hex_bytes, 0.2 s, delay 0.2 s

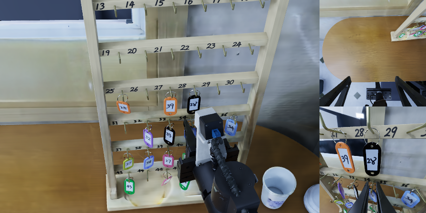R 62 675 490, -28 0 96, 96 0 28, 17. L -275 628 275, -1 88 48, 100 1 1, 93. Camera 949, 1 78 62, 100 -1 0

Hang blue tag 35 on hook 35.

8087FE7DD77B6C4811DB9800800800800800800000
